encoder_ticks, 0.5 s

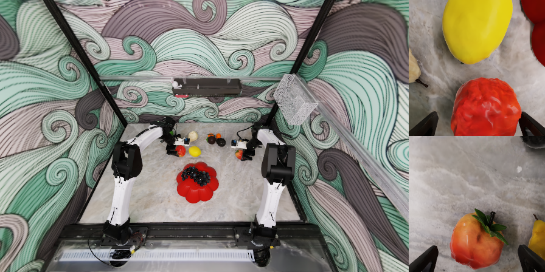R joints -7 126 98 -58 -17 -87, 437 -310 44, 11 27 -96, 98 -18 6, 93. L joints -16 137 118 -61 19 78, 466 105 51, 6 -35 -93, -99 10 -10, 93. Camera -58 -62 799, 65 0 -76, 0 -100 0
1968,3480,3160,1385,1857,1060,93,1862,3612,3392,1349,2261,2940,93

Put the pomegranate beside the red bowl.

1978,3503,3159,1395,1858,1069,93,1852,3628,3375,1365,2261,2938,94
